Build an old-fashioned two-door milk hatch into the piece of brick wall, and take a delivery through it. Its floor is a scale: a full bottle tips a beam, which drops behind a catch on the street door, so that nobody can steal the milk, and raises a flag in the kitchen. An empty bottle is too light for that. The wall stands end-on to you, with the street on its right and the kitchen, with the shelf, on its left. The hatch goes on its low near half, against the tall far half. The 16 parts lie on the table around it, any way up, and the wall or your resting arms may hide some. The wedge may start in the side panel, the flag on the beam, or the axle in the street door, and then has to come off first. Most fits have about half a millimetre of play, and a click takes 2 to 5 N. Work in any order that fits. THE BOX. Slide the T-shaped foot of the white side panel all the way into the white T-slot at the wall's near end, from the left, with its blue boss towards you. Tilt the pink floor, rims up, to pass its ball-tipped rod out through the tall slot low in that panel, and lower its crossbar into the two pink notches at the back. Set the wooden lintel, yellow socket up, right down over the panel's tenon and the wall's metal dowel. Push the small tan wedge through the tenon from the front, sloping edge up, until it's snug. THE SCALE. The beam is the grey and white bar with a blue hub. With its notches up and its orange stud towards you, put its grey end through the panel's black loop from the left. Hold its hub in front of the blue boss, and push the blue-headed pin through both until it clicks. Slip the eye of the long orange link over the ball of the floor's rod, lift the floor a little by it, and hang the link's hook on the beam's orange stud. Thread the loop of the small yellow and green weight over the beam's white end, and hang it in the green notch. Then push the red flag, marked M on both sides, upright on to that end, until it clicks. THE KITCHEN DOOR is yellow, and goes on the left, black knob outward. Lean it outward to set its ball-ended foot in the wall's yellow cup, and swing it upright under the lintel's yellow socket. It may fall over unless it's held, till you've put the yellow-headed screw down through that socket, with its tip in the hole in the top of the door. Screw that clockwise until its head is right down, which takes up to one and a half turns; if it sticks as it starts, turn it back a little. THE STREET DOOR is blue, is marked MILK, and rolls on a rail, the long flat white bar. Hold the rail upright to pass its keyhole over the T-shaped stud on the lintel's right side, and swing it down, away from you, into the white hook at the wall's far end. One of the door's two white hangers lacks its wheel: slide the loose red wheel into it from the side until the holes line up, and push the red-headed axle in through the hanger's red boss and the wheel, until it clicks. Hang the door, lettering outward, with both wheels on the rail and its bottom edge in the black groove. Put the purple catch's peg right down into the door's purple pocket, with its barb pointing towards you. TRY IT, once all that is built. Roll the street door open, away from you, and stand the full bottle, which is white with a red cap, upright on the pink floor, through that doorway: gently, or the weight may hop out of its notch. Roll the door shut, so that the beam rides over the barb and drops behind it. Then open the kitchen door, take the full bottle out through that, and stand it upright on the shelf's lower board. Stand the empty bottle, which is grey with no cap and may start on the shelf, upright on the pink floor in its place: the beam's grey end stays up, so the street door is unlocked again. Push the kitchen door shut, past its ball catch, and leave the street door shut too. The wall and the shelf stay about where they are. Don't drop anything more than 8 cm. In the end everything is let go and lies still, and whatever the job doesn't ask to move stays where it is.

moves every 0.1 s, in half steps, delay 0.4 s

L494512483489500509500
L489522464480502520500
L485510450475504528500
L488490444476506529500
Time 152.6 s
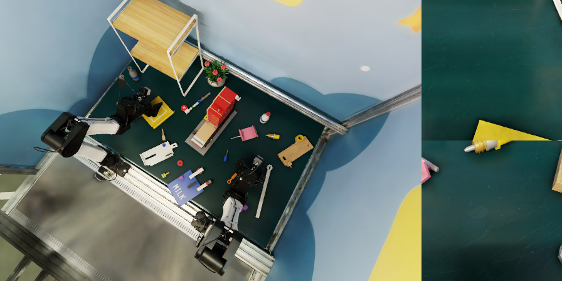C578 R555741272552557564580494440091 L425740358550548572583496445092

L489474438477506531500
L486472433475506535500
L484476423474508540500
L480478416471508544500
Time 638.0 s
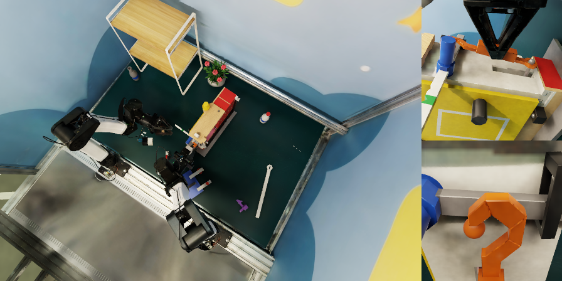C578 R482727292557521579581503441011 L454722308592510462482597481050

R500492507
R498488508
R500488507
R499492506
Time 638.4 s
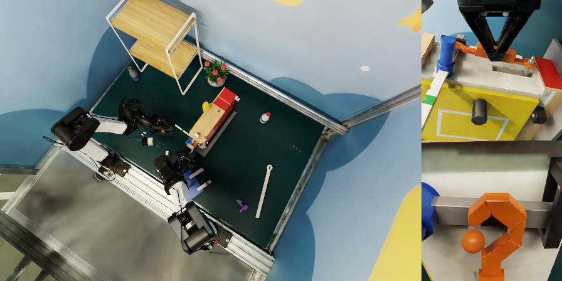C578 R483727293557524578580503441011 L454722308592510462482597481050

R501496502
hold
hold
R497498502498500497490
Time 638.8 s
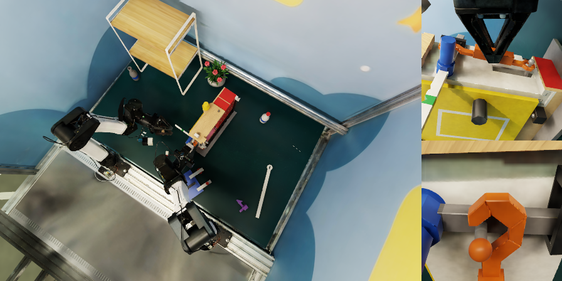C578 R482726293557525578580504440011 L454722308592510462482597481050

R492500503495498492490
R492500503495498492490
R494504499495498492490
R498506497496500493490
R499506498496500493490
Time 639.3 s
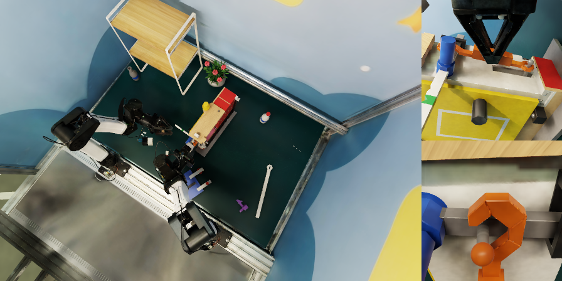C578 R482726294557524578580504440011 L454722308592510462482597481050

R499506498496500493490
R499506498496500493490
R499506498497500495490
R499506498
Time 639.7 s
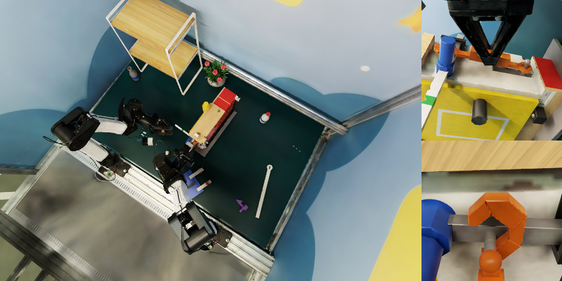C578 R482725294557524578580503440011 L454722308592510462482597481050

R499506498
R499506498
R499506498
R499504498
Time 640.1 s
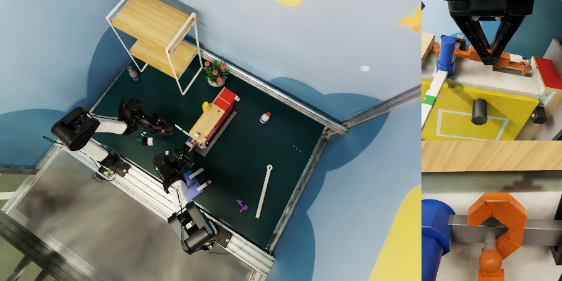C578 R482725294558524578580502440011 L454722308592510462482597481050

hold
hold
hold
R499504498
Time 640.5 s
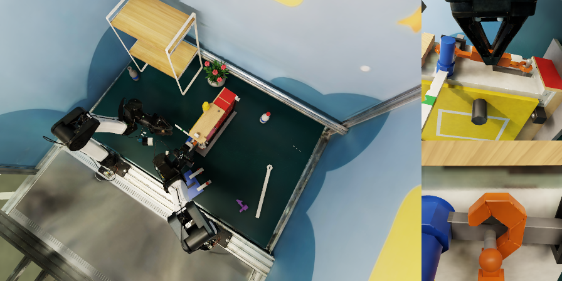C578 R482726294558524578580500440011 L454722308592510462482597481050

R499508498
R499512498
R499514498
R502510499
R502504499
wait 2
R503502498
